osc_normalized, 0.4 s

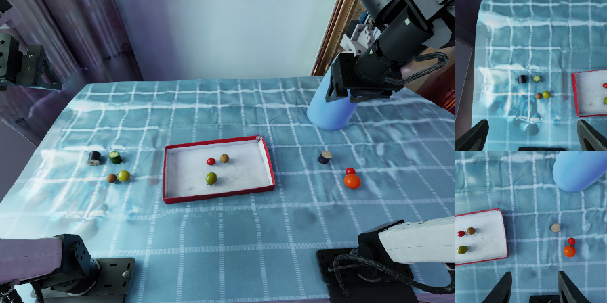R 271 -244 276, 38 0 -93, -5 -100 -3, 49. L 268 354 319, 48 1 -88, 0 -100 -1, 94. Camera -73 9 551, 61 -3 -80, -4 -100 1

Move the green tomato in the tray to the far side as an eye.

[-0.036, 0.326, -0.161, 0.023, 0.098, -0.110, -0.03, 0.000, 0.000, 0.000, 0.000, 0.000, 0.000, -1.00]
